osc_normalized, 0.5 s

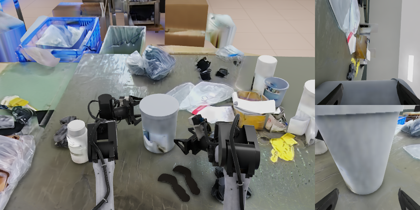R 490 -39 92, 59 78 -21, 79 -61 -3, 90. L 634 139 112, 47 -88 -1, 5 1 100, 80. Camera -343 -8 856, 80 7 -59, 9 -100 0

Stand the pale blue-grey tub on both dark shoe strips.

[-0.010, 0.045, 0.021, -0.003, -0.016, 0.023, -0.95, 0.002, 0.026, -0.003, -0.002, 0.002, 0.006, -0.75]
